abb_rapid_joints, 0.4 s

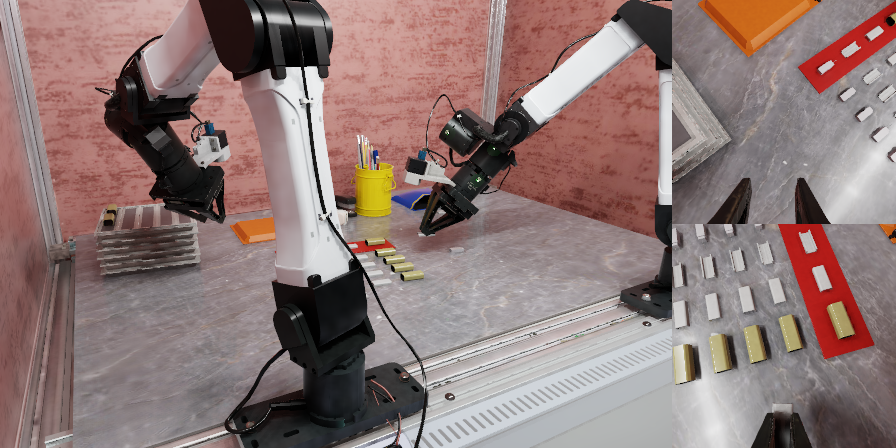R joints 28 100 55 -12 -24 -29, 324 -53 59, 25 58 -77, 91 -42 -2, 13. L joints 20 102 76 -47 34 60, 392 336 119, 40 -46 -80, -73 -69 3, 33. Camera -370 485 360, 85 -42 -32, -44 -90 0
T_ROB_R: MoveAbsJ [28.4,99.6,54.7,-12.0,-24.1,-29.0], vmax, fine, tool0;
T_ROB_R: g_MoveTo 12.9;
T_ROB_L: MoveAbsJ [19.9,102.3,75.6,-46.6,34.1,59.6], vmax, fine, tool0;
T_ROB_L: g_MoveTo 32.5;

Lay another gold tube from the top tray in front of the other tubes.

T_ROB_R: MoveAbsJ [37.6,97.4,52.9,-10.0,-20.6,-24.2], vmax, fine, tool0;
T_ROB_R: g_MoveTo 6.7;
T_ROB_L: MoveAbsJ [22.3,110.1,89.4,-45.5,28.0,47.1], vmax, fine, tool0;
T_ROB_L: g_MoveTo 33.8;
